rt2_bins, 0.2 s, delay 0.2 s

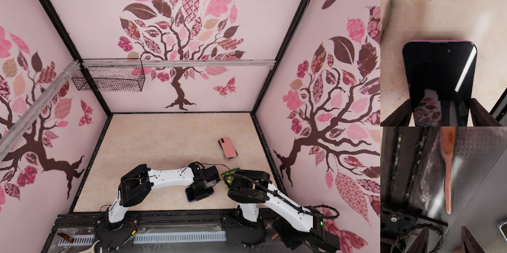R -71 -439 67, 0 0 -100, -92 -40 0, 39. L 135 -102 29, 4 -11 -99, -96 -29 0, 70. Camera -127 -41 893, 64 -2 -77, -3 -100 0

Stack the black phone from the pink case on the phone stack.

0 128 128 128 128 128 128 148 128 128 129 128 129 128 8
